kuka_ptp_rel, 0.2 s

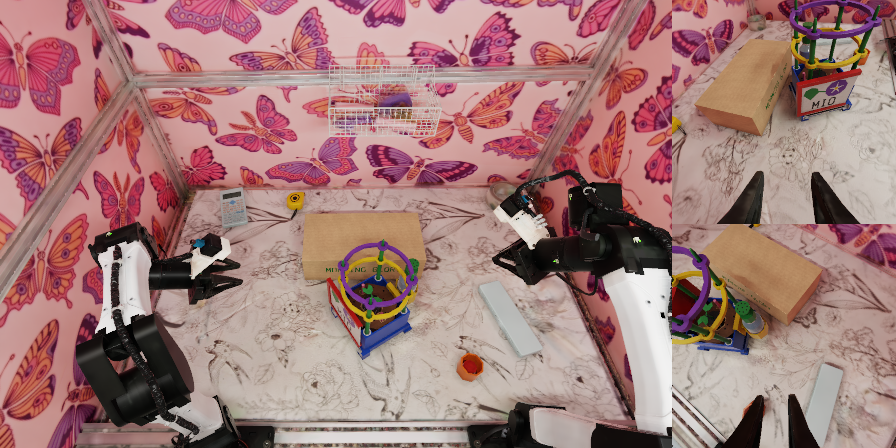R joints -5 70 86 -75 -26 -32, 269 -250 293, 48 41 -78, 58 -81 -6, 19. L joints 27 89 77 -91 60 111, 273 278 235, 29 -83 -48, -95 -29 -8, 35. Camera -128 62 880, 64 1 -77, 0 -100 -1

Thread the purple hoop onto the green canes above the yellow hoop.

R: PTP_REL {A1 -10.16, A2 0.07, A3 -5.28, A4 -1.01, A5 -5.55, A6 -11.77}
R: GRIP(19.5)
L: PTP_REL {A1 -0.13, A2 -0.15, A3 -0.13, A4 0.16, A5 0.04, A6 -0.22}
L: GRIP(34.2)
